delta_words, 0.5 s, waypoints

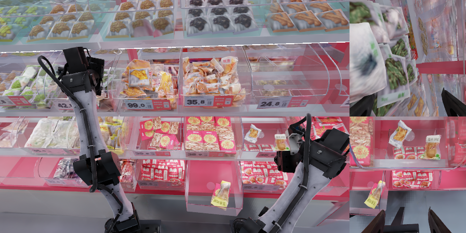R 355 588 394, 4 77 64, 100 0 -6, 55. L -328 377 679, -13 40 91, 24 -88 42, 90. Camera 750, -4 67 74, 100 6 0

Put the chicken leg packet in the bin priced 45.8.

R right 0 close 1 L right 18 up 43 near 48 tipaway 4 cw 2 tipleft 5 close 10
